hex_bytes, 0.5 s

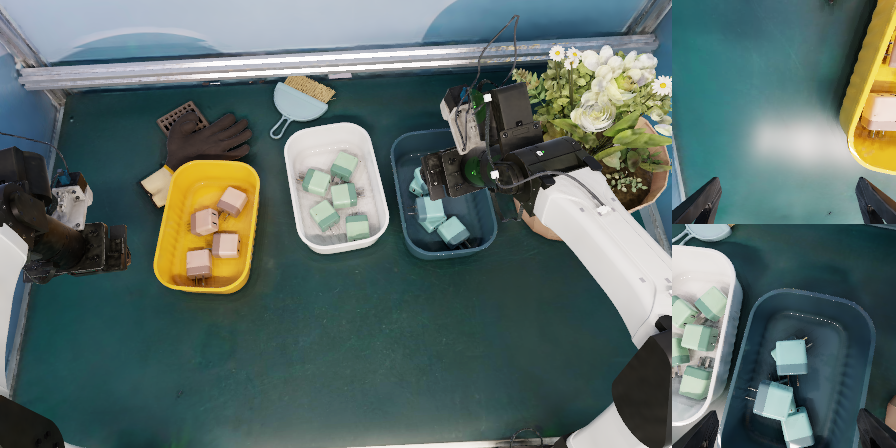R 170 687 380, -23 85 48, 94 6 34, 92. L -380 708 231, -4 99 12, 99 2 13, 92. Camera 847, -2 92 38, 100 2 0

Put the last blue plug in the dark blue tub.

7F97FF7DB7F880A802013800800800800800800005
